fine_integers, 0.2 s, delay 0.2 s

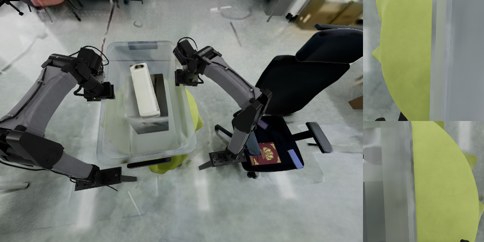R 381 -127 954, 42 8 -90, -4 -99 -10, 62. L 342 255 931, 22 1 -97, 2 -100 0, 63. Camera -66 -1 1473, 40 -14 -90, -16 -98 8
38075,-12749,95409,-29764,928,-6507,6208,34184,25494,93072,-31178,-312,-3509,6276

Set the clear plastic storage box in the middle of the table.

37234,-11984,97568,-29233,549,-5952,6406,35020,23929,95586,-32171,-410,-4833,6470
